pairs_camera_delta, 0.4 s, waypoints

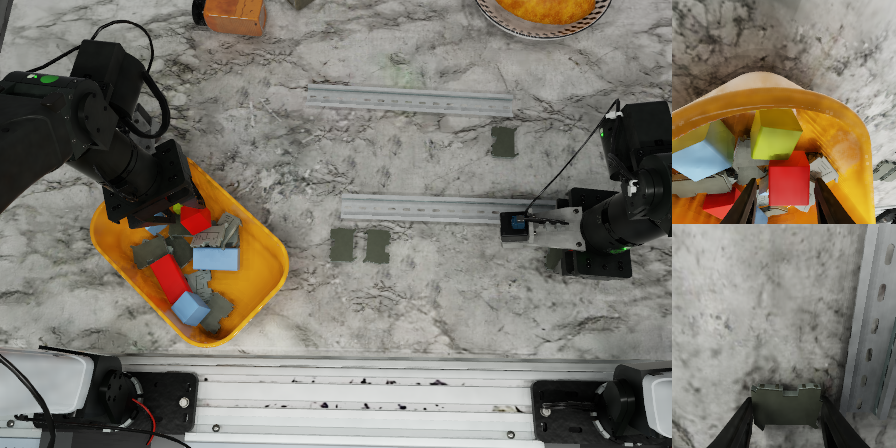R 286 34 704, -14 29 95, 5 -95 29, 46. L -195 -21 706, 30 34 89, 89 -43 -14, 41. Camera 712, -5 -30 -95

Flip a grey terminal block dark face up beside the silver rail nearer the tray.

R: position x=+0 y=-2 z=+2 rotation rx=+0.2 ry=+0.0 rz=+0.0 grip=-10 | L: position x=+5 y=+2 z=+10 rotation rx=-0.6 ry=+0.1 rz=+0.7 grip=-1
